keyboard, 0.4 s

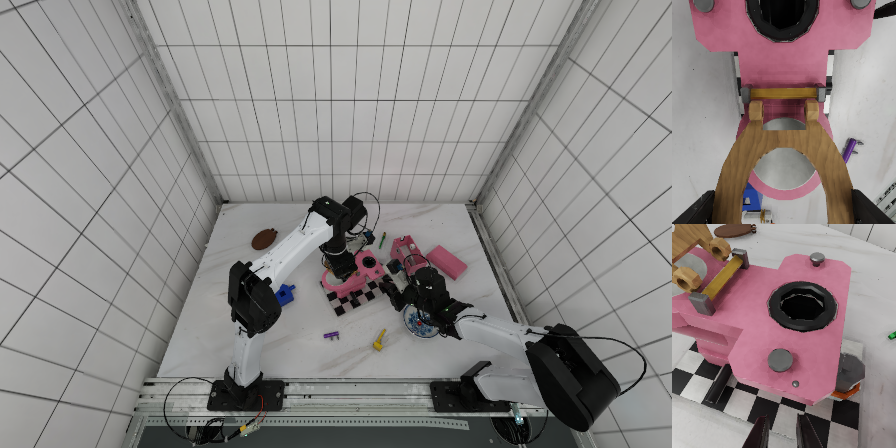R 150 776 408, -61 50 61, 71 2 70, 19. L 5 694 422, 7 100 3, 45 0 -89, 79. Camera 882, 0 76 64, 100 0 0

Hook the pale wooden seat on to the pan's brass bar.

L> d2 f1 w1 x41
